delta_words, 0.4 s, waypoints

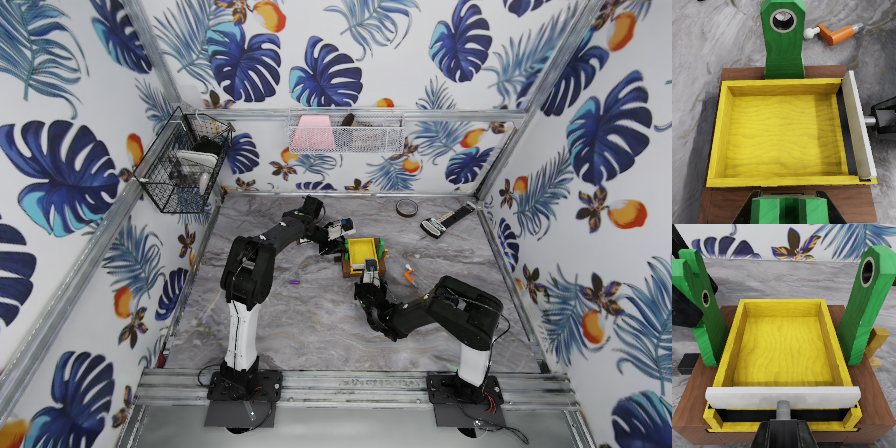R 105 840 467, -7 33 94, 100 1 7, 16. L 32 805 551, 76 64 4, 5 0 -100, 31. Camera 907, 0 78 63, 100 0 0

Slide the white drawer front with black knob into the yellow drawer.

R down 6 away 1 tipaway 0 close 15 L tipaway 0 close 13
